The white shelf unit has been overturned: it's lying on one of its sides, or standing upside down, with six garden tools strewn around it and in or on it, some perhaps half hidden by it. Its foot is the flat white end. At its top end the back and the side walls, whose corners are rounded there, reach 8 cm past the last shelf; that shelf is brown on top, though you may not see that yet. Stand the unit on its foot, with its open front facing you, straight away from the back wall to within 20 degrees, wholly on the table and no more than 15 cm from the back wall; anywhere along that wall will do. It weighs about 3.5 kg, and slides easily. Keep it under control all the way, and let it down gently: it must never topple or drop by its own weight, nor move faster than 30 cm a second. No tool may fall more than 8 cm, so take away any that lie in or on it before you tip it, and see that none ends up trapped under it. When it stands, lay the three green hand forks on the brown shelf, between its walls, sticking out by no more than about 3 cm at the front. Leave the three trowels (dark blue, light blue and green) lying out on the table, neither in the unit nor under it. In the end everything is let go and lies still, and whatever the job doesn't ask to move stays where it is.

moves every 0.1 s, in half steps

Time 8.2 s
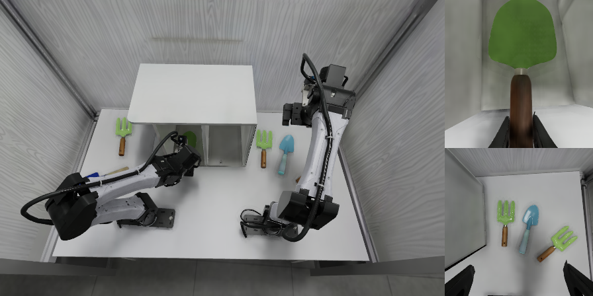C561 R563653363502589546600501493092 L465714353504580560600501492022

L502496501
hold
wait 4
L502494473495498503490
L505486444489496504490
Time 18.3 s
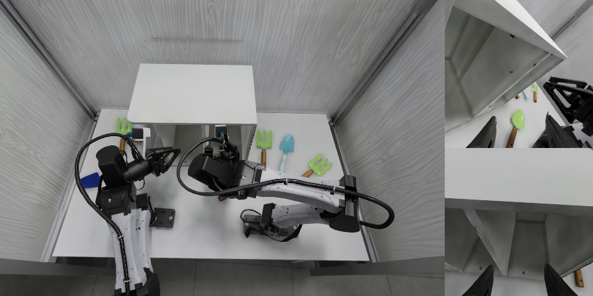C561 R497661346492537592600502508051 L464662340577514563554433449049

R441500523533516499500 L483438496496494473500
R451506521528516492500 L481436494492492469500
R460508516526514488500 L477436496486490464500
R482496509519510490500 L473440498481486460500
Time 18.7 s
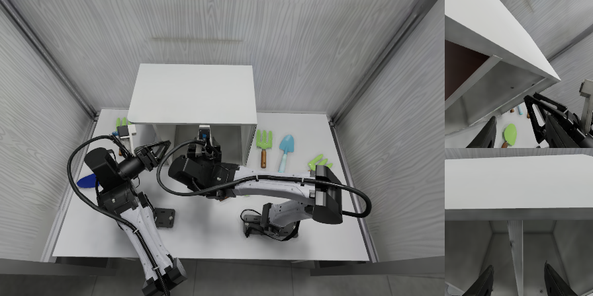C561 R487662350497526597600503502051 L458655342569506572550424459049

R499496502513508488500 L474446496478486461500
R507496498508504491500 L479456497477488459500
R505496497508504494500 L479460500476486461500
R504498495505502494500 L479468503477484462500
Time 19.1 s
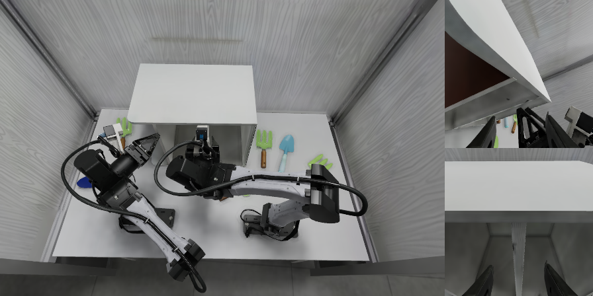C561 R487662351499523597600500500051 L451651344559502580537411475049

R504500495504502495500 L476472506477482462500
R503502497 L471476507477480462500
R503502497 L485480505485488469500
L484480510488486471500
